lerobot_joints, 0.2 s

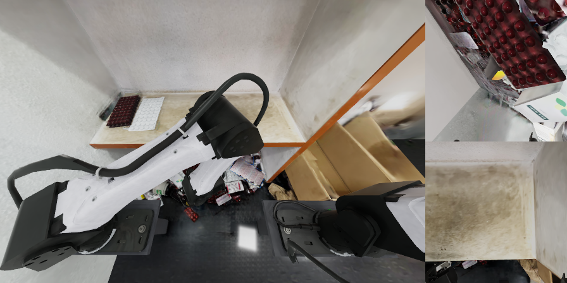R joints 16 78 100 -84 9 14, 280 -175 690, 50 -1 -87, 0 -100 1, 92. L joints -61 168 46 33 -48 39, 213 118 126, 67 36 -65, -74 29 -60, 42. Camera 1 1 688, 58 1 -81, 0 -100 -1
{"right_j1.pos": 15.8, "right_j2.pos": 78.2, "right_j3.pos": 100.2, "right_j4.pos": -83.7, "right_j5.pos": 8.6, "right_j6.pos": 13.8, "right_grip.pos": 100, "left_j1.pos": -60.6, "left_j2.pos": 168.4, "left_j3.pos": 45.8, "left_j4.pos": 33.4, "left_j5.pos": -48.4, "left_j6.pos": 39.0, "left_grip.pos": 46}

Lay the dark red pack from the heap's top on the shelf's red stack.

{"right_j1.pos": 15.8, "right_j2.pos": 78.2, "right_j3.pos": 100.2, "right_j4.pos": -83.7, "right_j5.pos": 8.6, "right_j6.pos": 13.8, "right_grip.pos": 100, "left_j1.pos": -65.9, "left_j2.pos": 184.6, "left_j3.pos": 56.5, "left_j4.pos": 52.2, "left_j5.pos": -56.9, "left_j6.pos": 31.7, "left_grip.pos": 46}
